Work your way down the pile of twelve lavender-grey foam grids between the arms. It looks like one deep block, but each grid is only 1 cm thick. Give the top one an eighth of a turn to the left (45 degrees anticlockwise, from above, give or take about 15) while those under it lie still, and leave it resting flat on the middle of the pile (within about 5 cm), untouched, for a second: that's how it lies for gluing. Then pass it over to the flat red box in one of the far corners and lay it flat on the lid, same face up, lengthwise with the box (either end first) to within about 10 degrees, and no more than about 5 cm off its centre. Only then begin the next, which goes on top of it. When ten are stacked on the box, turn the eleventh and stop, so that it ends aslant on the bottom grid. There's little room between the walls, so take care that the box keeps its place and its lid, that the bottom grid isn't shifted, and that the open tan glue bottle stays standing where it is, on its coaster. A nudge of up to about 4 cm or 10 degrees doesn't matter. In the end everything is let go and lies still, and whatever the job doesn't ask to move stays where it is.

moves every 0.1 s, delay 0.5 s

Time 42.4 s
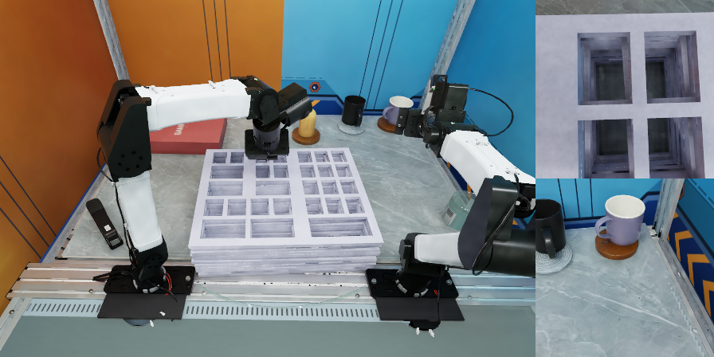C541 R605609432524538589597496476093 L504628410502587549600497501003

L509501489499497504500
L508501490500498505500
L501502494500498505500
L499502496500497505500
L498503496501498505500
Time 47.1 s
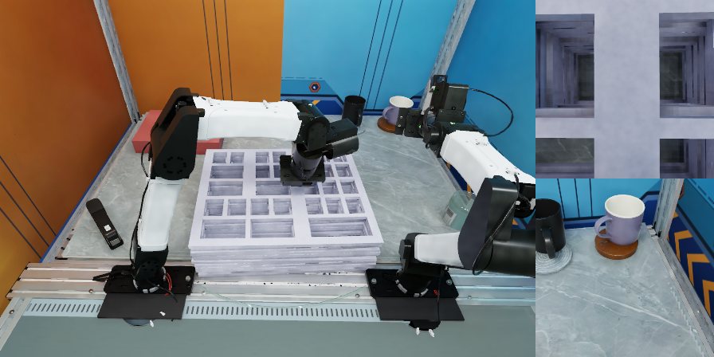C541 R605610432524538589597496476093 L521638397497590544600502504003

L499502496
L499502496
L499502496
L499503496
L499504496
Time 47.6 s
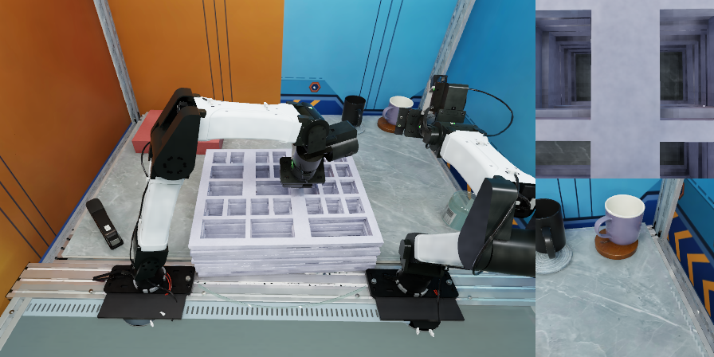C541 R605610432524538589597496476093 L521639397497590544600501504003

L500500500500500500500
hold
hold
hold
hold
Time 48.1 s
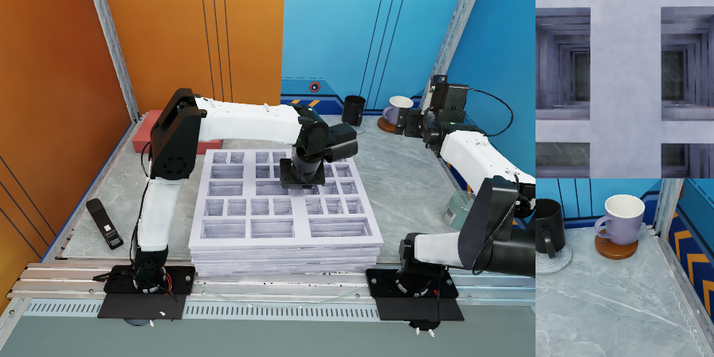C541 R605610432524538589597496476093 L521640397497590544600501504003

hold
L499496497499500499500
L498490495498501499500
L498491495498501499540
L499492495498501498540
L499494495498501498540
L499494496498501498519
L499494496498501498510
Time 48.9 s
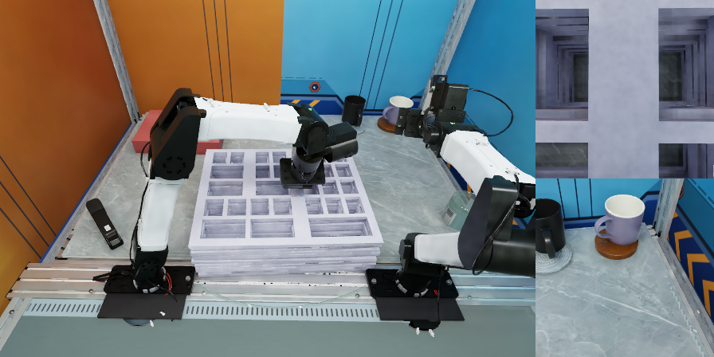C541 R605610432524538589597496476093 L521639397497589545600501504003

L500494496
L500494497
L500494498
L500494499
L500495499
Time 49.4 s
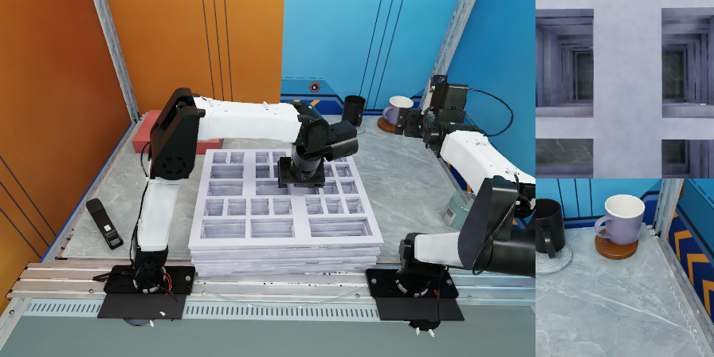C541 R605610432524538589597496476093 L521639397497590544600502504060

hold
hold
hold
hold
L501504500
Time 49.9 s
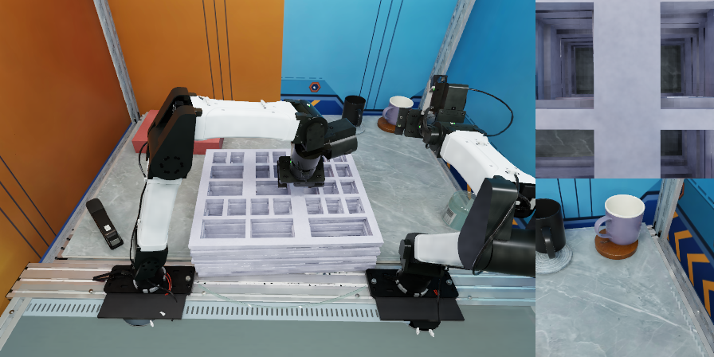C541 R605610432524538589597496476093 L521637396499590543600500504060

L501507501
L501510501
L501513501501500500500
L501516501
L500514501
L501510502
L501507502
L501506502
L500506502
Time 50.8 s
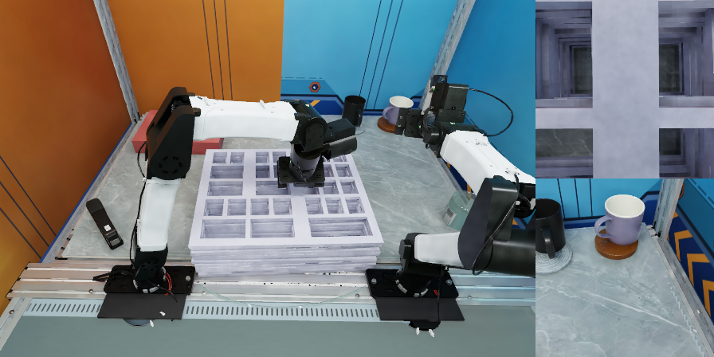C541 R605610432524538589597496476093 L521638396499590543600499504060

L500506502
L499505502
L500503502
L500502502
hold
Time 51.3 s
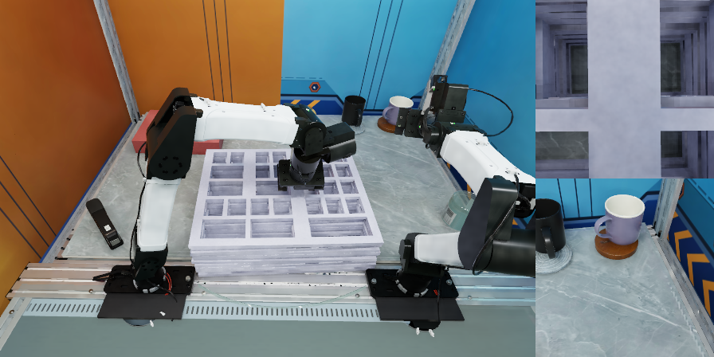C541 R605610432524538589597496476093 L521640396499590543600499504060

hold
L499501501
hold
hold
hold
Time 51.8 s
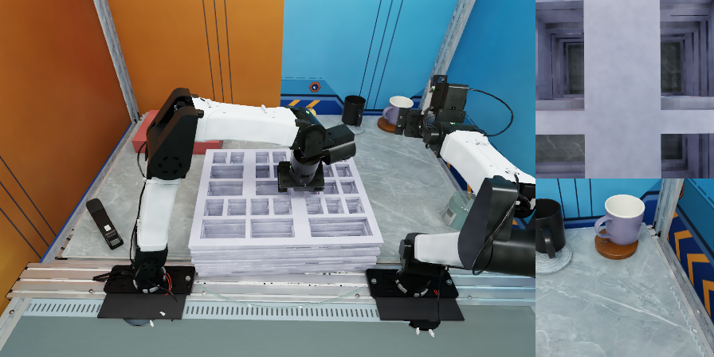C541 R605610432524538589597496476093 L521641396500590543600499504060

hold
L499501500500500501460
L499501500500500501460
L499501500500500501460
L499501500500500501469
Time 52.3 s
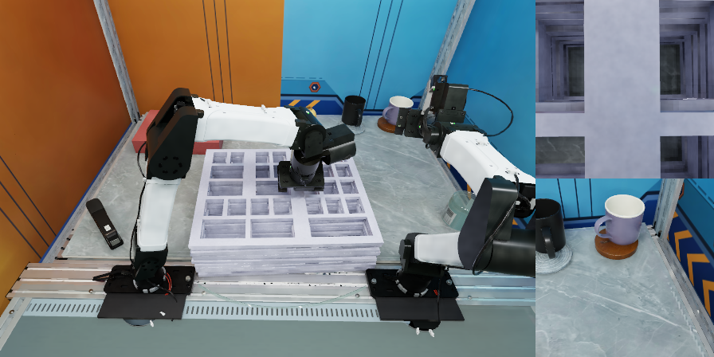C541 R605610432524538589597496476093 L521641396500590544600499504060

L499501500500500501469
L499501500500500501469
hold
hold
hold
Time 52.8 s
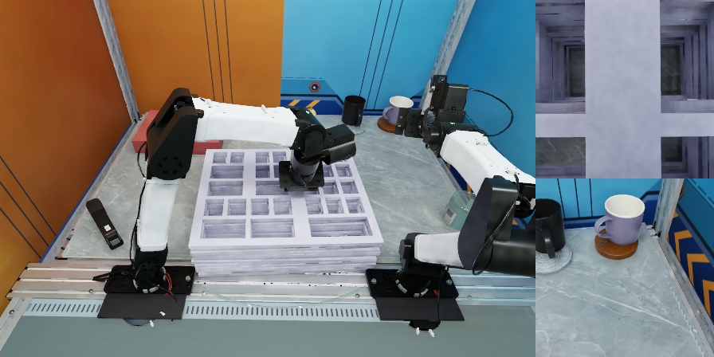C541 R605610432524538589597496476093 L521641396500590544600499504032

hold
L498493501500497501490
L497485503500495501490
L494481507500488501490
L491479511500481499490
L488484513500476499490
L484491516500473499490
L481495516500471500490
L481497514500471499490
L484495512501471499490
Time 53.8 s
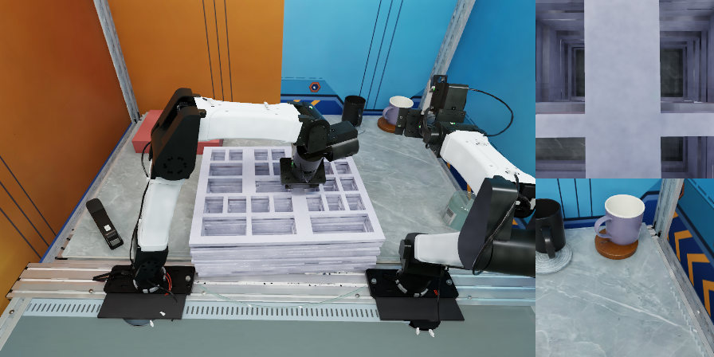C541 R605610432524538589597496476093 L521638397496590544600501508032

L486495510501471498490
L488497509501471499490
L487501507501471499490
L488505505500476500490
L489506501499482500490
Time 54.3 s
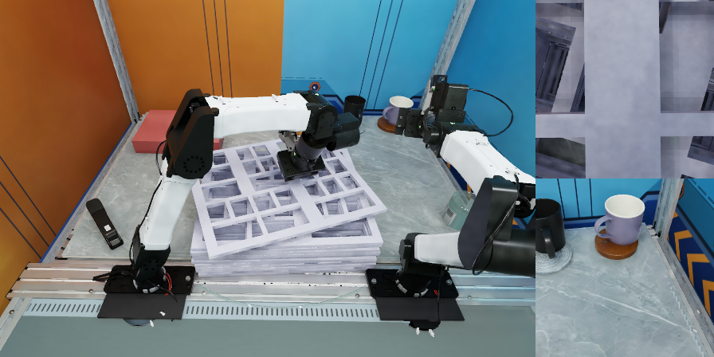C541 R605610432524538589597496476093 L518636403483590540593501537032

L491505500499486499490
L494503499499490499490
L495504498499492499490
L495507498498494499490
L495508498498496499490
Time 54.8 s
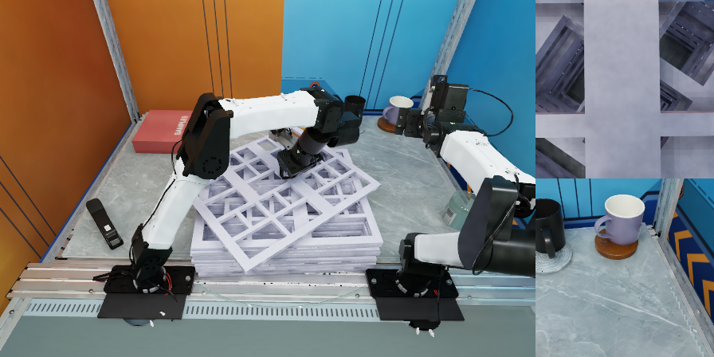C541 R605610432524538589597496476093 L515638407472589535578500562032

L496507498498496499529
L498503499498497498529
L498501499498497498526
L498500500498497498500
L498500500498497498500
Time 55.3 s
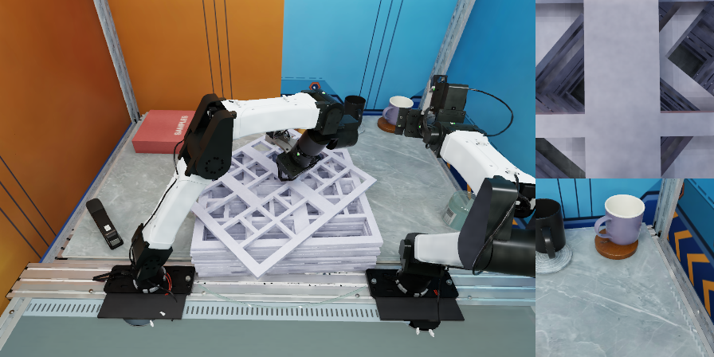C541 R605610432524538589597496476093 L514640407469589534573499568032

L498500499498497498500
hold
L500500498499501499500
L501500498500504499500
L501499499500504499500
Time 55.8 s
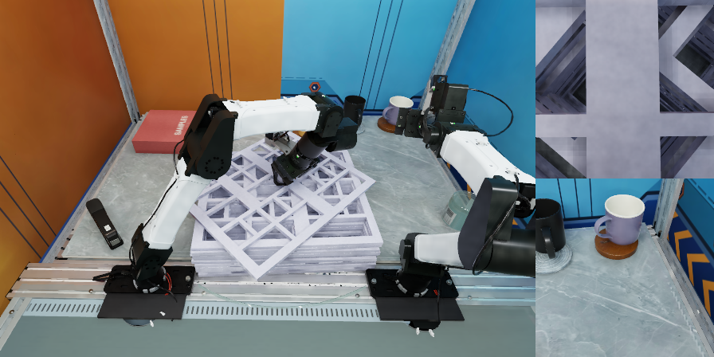C541 R605610432524538589597496476093 L514641407469589533573500569060

L502497500501504499500
L501496500500503500500
L501496500500503500500
L502496500500503499500
L502496500500503500500
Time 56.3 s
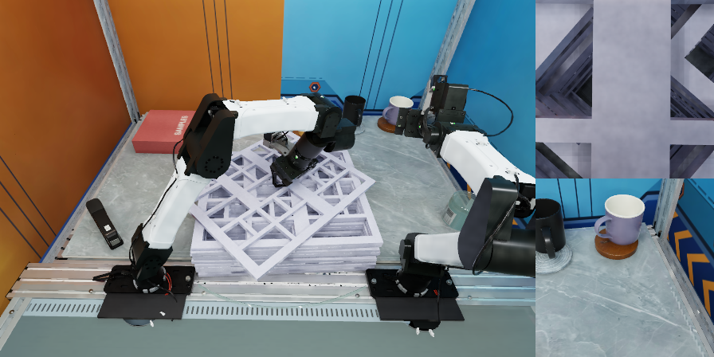C541 R605610432524538589597496476093 L513642407469590531572501570060

L501496500
L501497500
L501497500
L501497500
L501497500
L501498500
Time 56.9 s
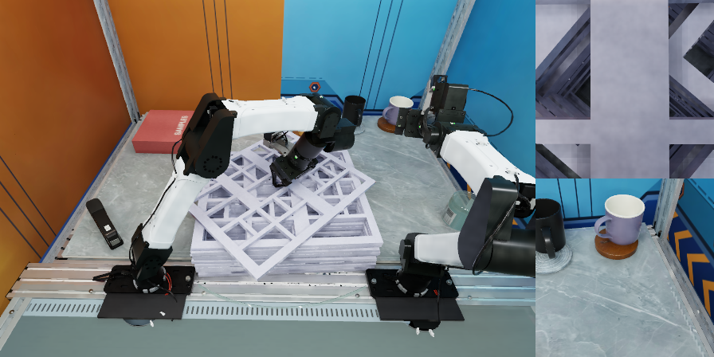C541 R605610432524538589597496476093 L513642407469590532573501569060

L501498500
L501498500
L501498500
hold
L501498501
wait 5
L499500500500500500460
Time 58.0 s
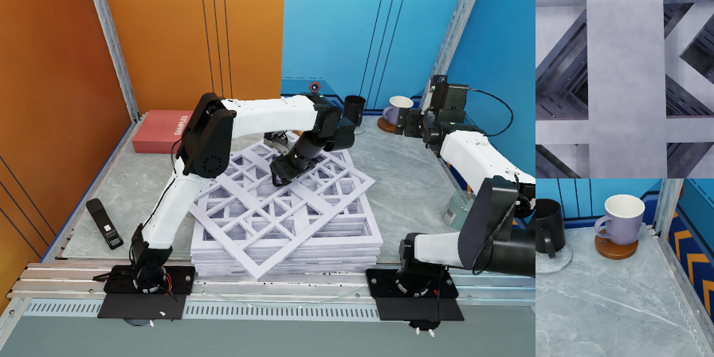C541 R605610432524538589597496476093 L513642407470590532574501568060

L499500500500500500460
L499501500500500500460
L499500499500500500469
L499501499500500500469
L499501500500500500469
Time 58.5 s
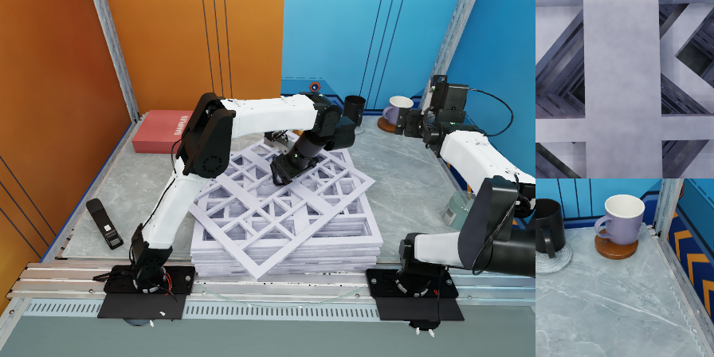C541 R605610432524538589597496476093 L514641407470590532574500568051

L499498500
L499495500
L499488500
L498480501
L493478508500503501490
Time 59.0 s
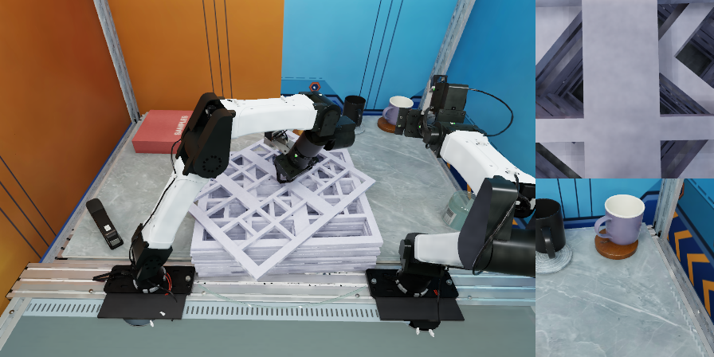C541 R605610432524538589597496476093 L514641407470590532574500568032

L486483513499505503490
L476490521498508505490
L472493530499510505490
L471497534499512504490
L476500537500514503490
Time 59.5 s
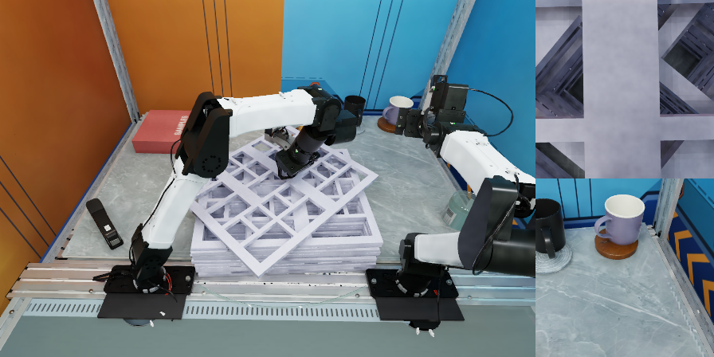C541 R605610432524538589597496476093 L515638407472590533574498568032

L480502538501515502490
L482502539501516501490
L482501539502516501490
L482500539502516500490
L482500538502516500490
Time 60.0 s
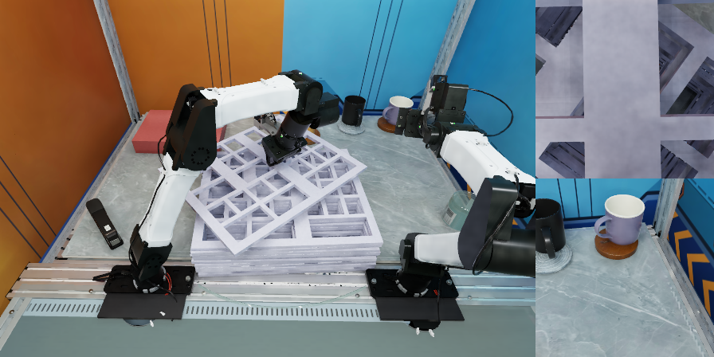C541 R605610432524538589597496476093 L506633416474591533578499563032

L483501538502516500490
L483501537501516499490
L483502537501516499490
L483501537501516499490
L483501537501516499490
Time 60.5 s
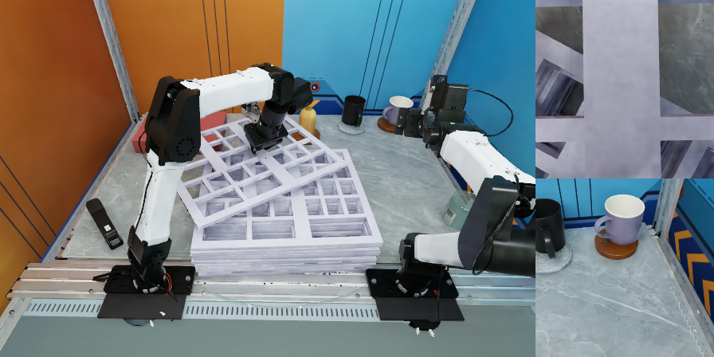C541 R605610432524538589597496476093 L495633428478590537586501551032

L483501537501517498490
L482501536501517498490
L481500536501517498490
L482499536502517498490
L482499537502517498490
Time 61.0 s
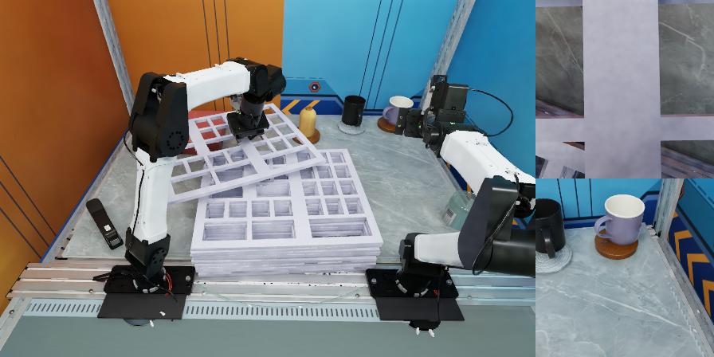C541 R605610432524538589597496476093 L484633441482590539592502539032

L483499538503517498490
L483499540503517498490
L483500542504517497490
L482503544503516498490
L481507543502516498490
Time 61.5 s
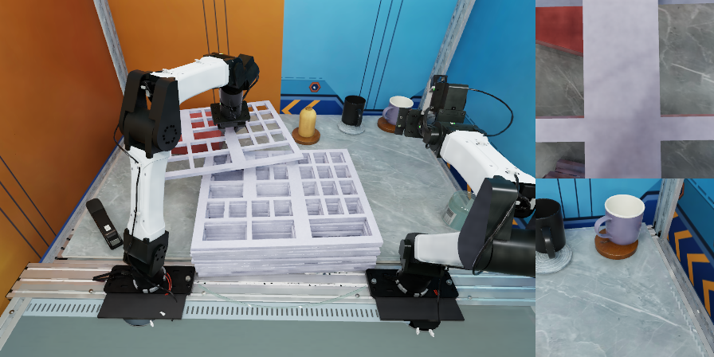C541 R605610432524538589597496476093 L472633452488591539597502525032

L481507544502515498490
L480507543502514498490
L479506543502511498490
L478507541502509499490
L476509539501507499490
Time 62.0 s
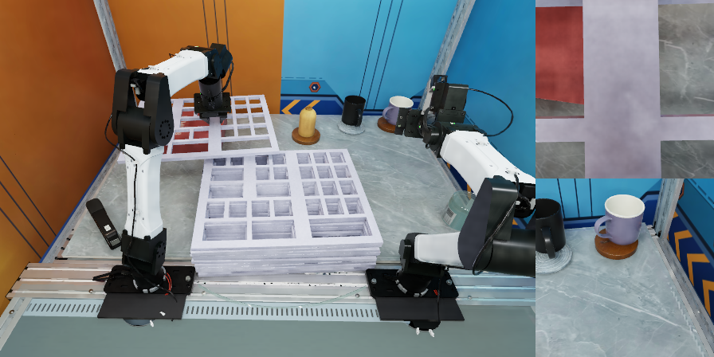C541 R605610432524538589597496476093 L462631461494591541599501513032

L475510537500506499490
L474512537499505499490
L473514536499504499490
L478527528498504499490
L483539521497504499490
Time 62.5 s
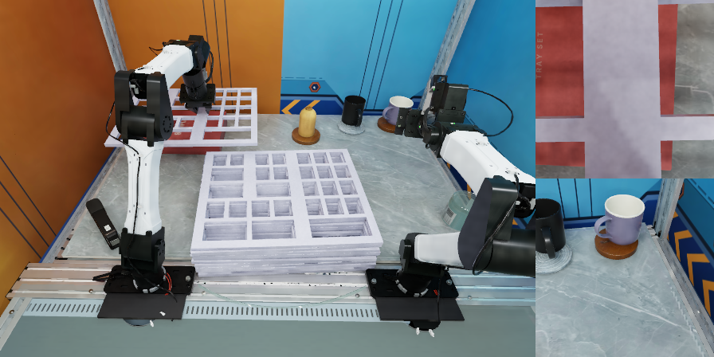C541 R605610432524538589597496476093 L449631476499590543600500502032

L492548513497504498490
L498548513499504498490
L501545514501504498490
L502521518506503498490
L502510521509503498490
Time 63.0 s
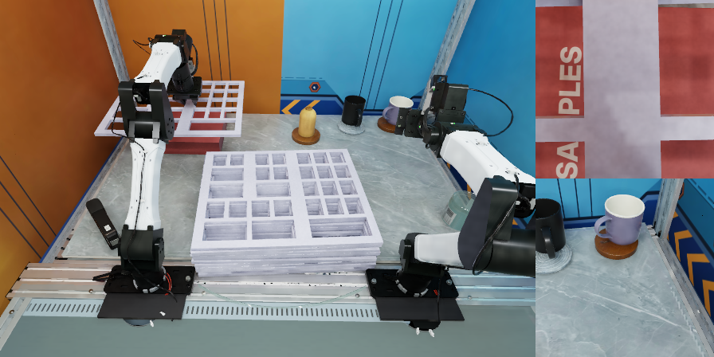C541 R605610432524538589597496476093 L437631487498589545600501502032

L501507520509502498490
L501509517508502498490
L501506515508502498490
L501502516508502498490
L501501514507502498490
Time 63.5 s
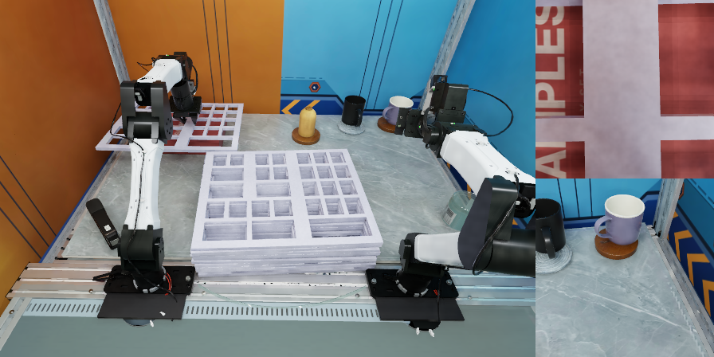C541 R605610432524538589597496476093 L436648486499593536600501500032

L501502513506502498490
L501505512506502498490
L501505510505502498490
L501504508504502498529
L501502508503502498529
